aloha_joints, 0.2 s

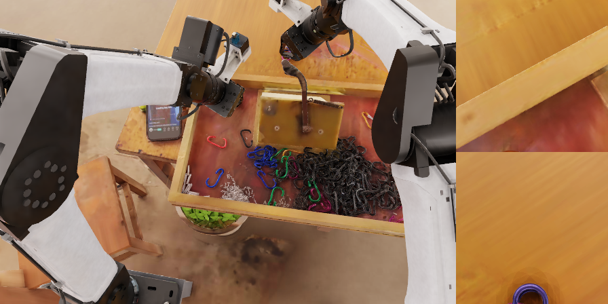R joints 16 151 133 -45 -18 -33, 572 -16 19, 32 42 -85, 79 -61 -1, 46. L joints -13 110 60 -8 8 12, 424 104 14, 48 -25 -84, -48 -88 0, 46. Camera 62 7 558, 38 14 -91, 16 -98 -8
[-0.235, 1.926, 1.044, -0.133, 0.139, 0.216, 0.49, 0.274, 2.643, 2.325, -0.794, -0.322, -0.570, 0.49]

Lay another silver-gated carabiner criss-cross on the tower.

[-0.236, 1.918, 1.044, -0.146, 0.152, 0.216, 0.47, 0.274, 2.648, 2.326, -0.797, -0.323, -0.569, 0.63]
